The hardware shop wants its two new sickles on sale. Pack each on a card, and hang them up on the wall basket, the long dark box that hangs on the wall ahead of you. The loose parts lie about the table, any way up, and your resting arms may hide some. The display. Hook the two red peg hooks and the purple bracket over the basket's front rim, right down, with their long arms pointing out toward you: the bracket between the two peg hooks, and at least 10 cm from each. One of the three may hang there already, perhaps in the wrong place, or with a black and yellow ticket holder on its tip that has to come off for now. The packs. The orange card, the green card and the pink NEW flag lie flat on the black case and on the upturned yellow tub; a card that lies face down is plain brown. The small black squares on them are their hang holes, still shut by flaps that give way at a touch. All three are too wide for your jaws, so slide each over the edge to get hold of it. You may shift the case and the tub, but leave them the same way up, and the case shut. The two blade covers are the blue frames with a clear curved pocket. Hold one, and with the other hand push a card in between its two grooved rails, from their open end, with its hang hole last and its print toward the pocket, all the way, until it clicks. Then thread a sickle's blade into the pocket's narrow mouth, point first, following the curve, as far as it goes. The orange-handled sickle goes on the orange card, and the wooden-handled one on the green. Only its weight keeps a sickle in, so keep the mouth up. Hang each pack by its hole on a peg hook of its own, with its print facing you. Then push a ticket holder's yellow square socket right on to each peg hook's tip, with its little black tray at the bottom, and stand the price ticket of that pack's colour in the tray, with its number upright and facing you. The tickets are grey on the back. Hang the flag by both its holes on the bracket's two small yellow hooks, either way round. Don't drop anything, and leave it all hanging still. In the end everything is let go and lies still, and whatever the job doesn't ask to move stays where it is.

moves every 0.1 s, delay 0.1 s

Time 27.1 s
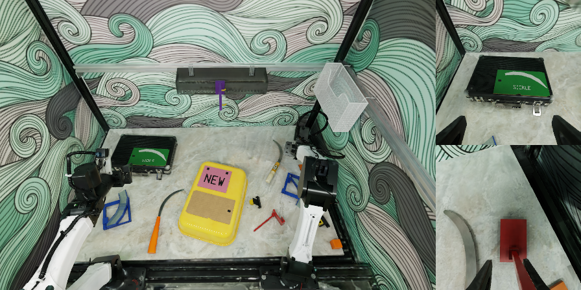C550 R598717422519573566596502471031 L408671373497539592600502502091

R507504506
R506501504
R506498503
R505497503
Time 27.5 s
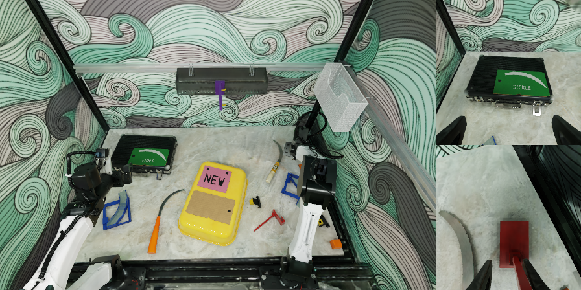C550 R599718423519573565596501471031 L408671373497539592600502502091

R506497503
R505498502
R505499500
R504500499
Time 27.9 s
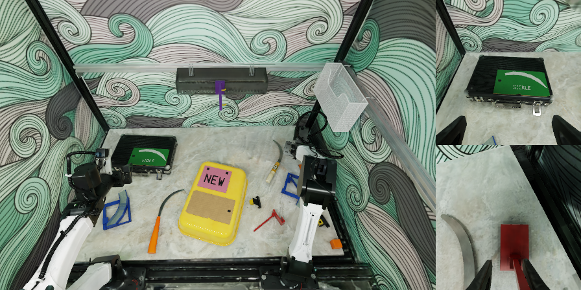C550 R599718424519572567596502471031 L408671373497539592600502502091

R504500499
R502501499
hold
hold
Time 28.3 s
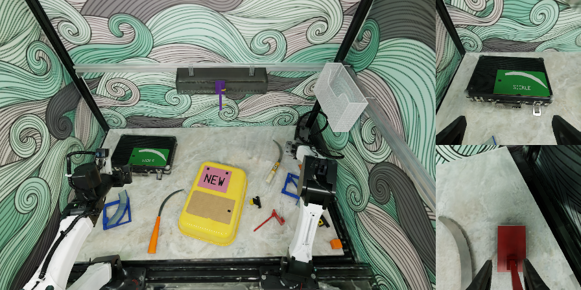C550 R600717424520572567595501470031 L408671373497539592600502502091

hold
R500501499500500500469
R500501499500500500469
R500501499500500500488
